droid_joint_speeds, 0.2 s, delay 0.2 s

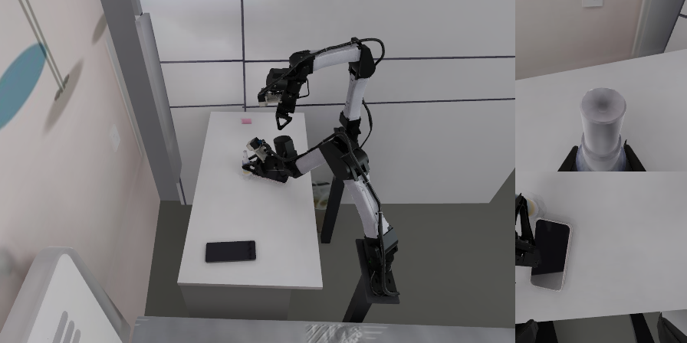R joints 19 91 87 -74 4 26, 312 -217 189, 23 1 -97, -13 -99 -4, 92. L joints -50 132 78 30 -30 -12, 445 -91 67, 89 -29 -34, -31 -95 0, 31. Camera 370 914 1032, 2 -71 -71, -100 -3 0

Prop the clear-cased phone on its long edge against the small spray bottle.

[0.23, 0.59, 0.14, 0.19, -0.12, 0.43, 0.00, 0.53, -0.22, -0.61, 0.46, 0.51, 0.20, 1.00]
